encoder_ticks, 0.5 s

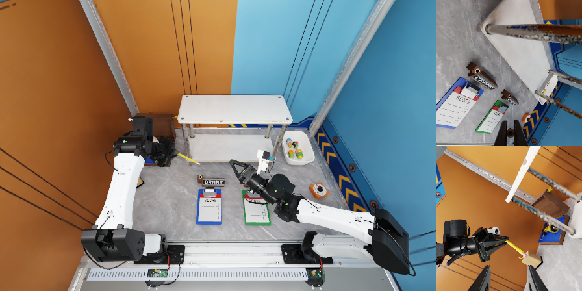R joints 55 67 35 39 9 62, 248 8 304, 69 72 11, 40 -24 -88, 38. L joints 2 77 87 -67 26 -57, 313 237 286, 51 -42 -75, 58 -48 66, 8. Camera -143 75 863, 65 -1 -76, -1 -100 1
2675,2808,2450,2489,2147,2753,38,2066,2919,3041,1285,2339,1395,8

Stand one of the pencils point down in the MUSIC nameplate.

2677,2809,2449,2484,2146,2752,37,1980,2903,2955,1437,2504,1155,5
